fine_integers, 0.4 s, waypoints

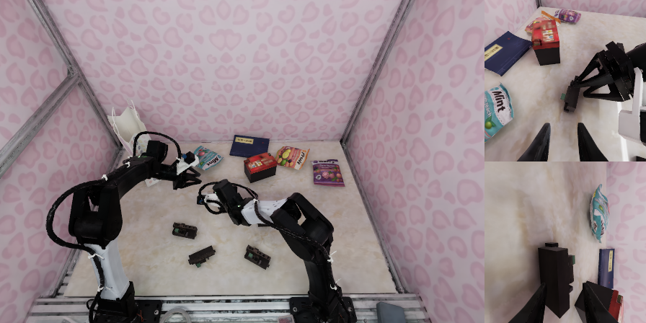R 406 17 58, 74 28 -62, 66 -6 75, 42. L 431 116 129, 16 -82 -54, -98 -21 2, 33. Camera -121 -61 880, 65 0 -76, -1 -100 -1
40636,1710,5756,17245,18435,11051,4162,43110,11583,12929,18128,-14523,9661,3255

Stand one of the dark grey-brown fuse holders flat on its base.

36619,258,5756,18090,19820,9939,4196,43105,11639,12909,18071,-14607,9787,3204
